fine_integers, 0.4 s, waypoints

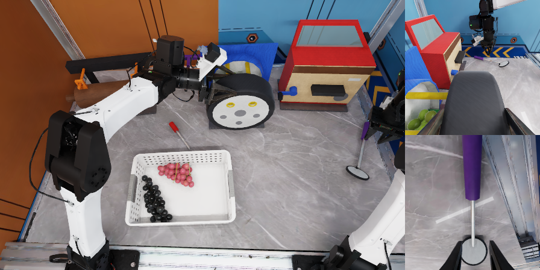R 358 -487 74, -16 5 -99, -46 -89 3, 34. L 445 -48 231, 4 -97 -23, -100 -4 0, 68. Camera -5 -11 720, 50 7 -86, 3 -100 -6
35762,-48734,7400,-30352,7393,2579,3362,44482,-4837,23076,14100,-13636,11149,6817

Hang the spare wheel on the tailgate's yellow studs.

35774,-48740,7402,-30356,7395,2558,3236,45591,-4753,22866,14179,-13619,11033,2719
